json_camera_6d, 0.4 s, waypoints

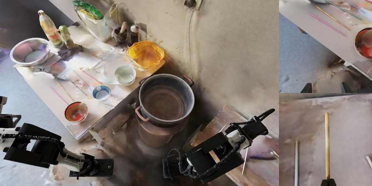R 509 208 817, 50 13 86, 61 65 -45, 3. L -523 100 659, 4 -23 97, 100 9 -2, 34. Camera 877, 2 -52 -86
{"right": {"position": [0.509, 0.208, 0.817], "rotation": [0.615, -0.750, -0.244, 0.614, 0.649, -0.450], "gripper": 0.003}, "left": {"position": [-0.523, 0.100, 0.659], "rotation": [0.080, -0.970, -0.229, 0.996, 0.086, -0.016], "gripper": 0.034}}

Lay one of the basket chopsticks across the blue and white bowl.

{"right": {"position": [0.361, 0.121, 0.807], "rotation": [0.446, -0.883, -0.146, 0.857, 0.469, -0.212], "gripper": 0.000}, "left": {"position": [-0.523, 0.100, 0.659], "rotation": [0.079, -0.970, -0.229, 0.996, 0.085, -0.018], "gripper": 0.034}}
